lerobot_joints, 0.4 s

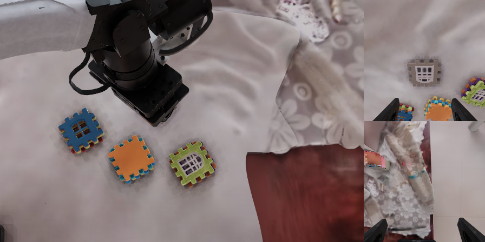R joints -12 76 98 -85 -7 -11, 270 -438 310, 45 2 -89, 1 -100 -2, 95. L joints -61 111 79 -58 0 -14, 172 88 55, 1 0 -100, -74 -67 -1, 69. Camera -118 13 711, 36 4 -93, -11 -99 -9
{"right_j1.pos": -12.2, "right_j2.pos": 76.4, "right_j3.pos": 97.7, "right_j4.pos": -85.1, "right_j5.pos": -6.9, "right_j6.pos": -11.5, "right_grip.pos": 100, "left_j1.pos": -61.0, "left_j2.pos": 110.9, "left_j3.pos": 79.5, "left_j4.pos": -58.3, "left_j5.pos": -0.2, "left_j6.pos": -13.6, "left_grip.pos": 73}

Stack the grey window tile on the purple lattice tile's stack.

{"right_j1.pos": -12.2, "right_j2.pos": 76.4, "right_j3.pos": 97.7, "right_j4.pos": -85.1, "right_j5.pos": -6.9, "right_j6.pos": -11.5, "right_grip.pos": 100, "left_j1.pos": -61.2, "left_j2.pos": 110.9, "left_j3.pos": 79.7, "left_j4.pos": -58.2, "left_j5.pos": -0.8, "left_j6.pos": -14.3, "left_grip.pos": 74}
